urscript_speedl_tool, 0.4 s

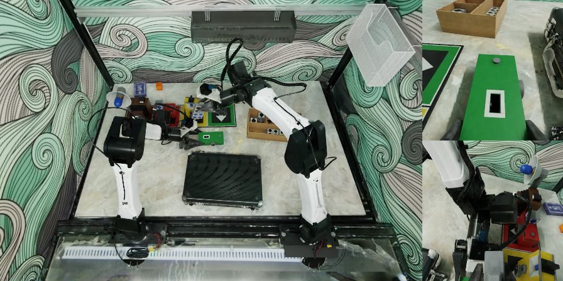R -51 660 549, -89 45 -2, -13 -21 97, 14. L -64 864 538, 94 33 8, 9 -1 -100, 54. Camera 888, -1 85 52, 100 2 0

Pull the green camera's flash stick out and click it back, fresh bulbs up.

speedl(in_tool([-0.002, 0.000, 0.002, 0.01, -0.01, -0.01]), a=5) # right
rq_move(255) # right
speedl(in_tool([0.000, 0.000, 0.000, 0.00, 0.00, 0.00]), a=5) # left
rq_move(155) # left
